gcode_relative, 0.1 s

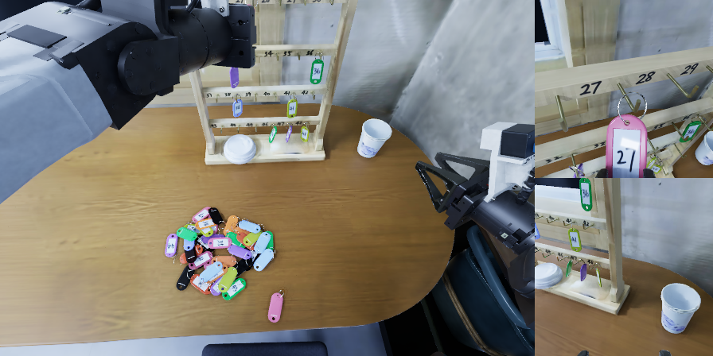R 302 -262 220, 89 42 -18, 42 -91 -1, 39. L 446 30 350, 86 -36 -36, -33 -93 12, 21. Camera 55 3 548, 56 -2 -83, -2 -100 1

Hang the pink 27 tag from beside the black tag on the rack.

T1 G91 G1 X0.0 Y0.0 Z0.0 A0.0 B0.0 C0.0 S39.1
T2 G91 G1 X1.0 Y-1.2 Z1.2 A-0.7 B-1.2 C0.0 S16.5
